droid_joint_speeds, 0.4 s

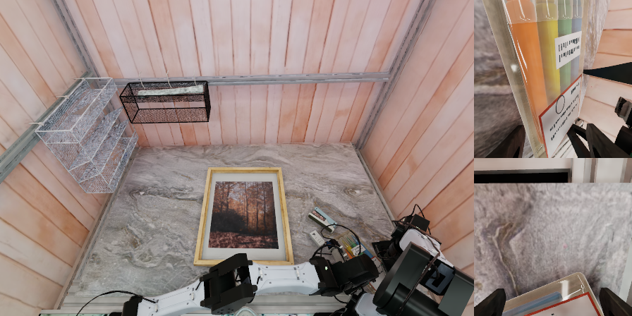R joints -42 77 37 -43 6 47, 150 -462 15, 3 -16 -99, -100 -1 -2, 88. L joints -81 155 133 -16 -11 -99, 136 -381 31, 30 -73 -61, 24 -56 79, 58. Camera -123 -7 828, 70 3 -72, 1 -100 -3

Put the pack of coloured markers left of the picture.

[0.00, 0.00, 0.00, 0.01, 0.00, 0.01, 0.03, 0.00, 0.15, 0.34, -0.17, 0.01, 0.01, 0.35]
